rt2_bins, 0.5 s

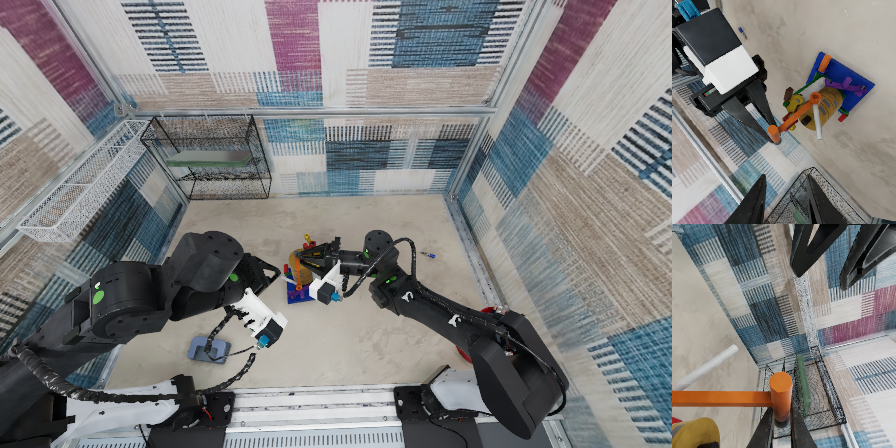R 266 18 280, 13 99 1, 31 -5 95, 11. L 194 68 334, 53 -45 -72, -29 70 -66, 29. Camera -45 -60 794, 62 -1 -78, -3 -100 -1

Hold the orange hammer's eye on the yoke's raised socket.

0 122 139 121 126 119 142 255 128 128 127 127 129 129 172
